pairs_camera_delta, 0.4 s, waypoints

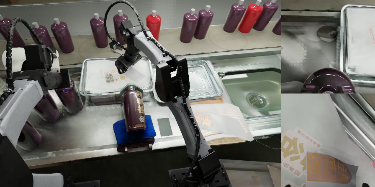R -73 -129 886, -28 40 87, 61 -62 49, 79. L -303 -55 693, -12 -10 99, 99 -12 11, 21. Camera 711, 1 -60 -80

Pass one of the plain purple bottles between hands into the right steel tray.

R: position x=+35 y=-18 z=-80 rotation rx=+6.2 ry=-6.4 rz=+4.0 grip=+1 | L: position x=+4 y=-54 z=-80 rotation rx=+1.2 ry=+0.4 rz=+0.5 grip=-21
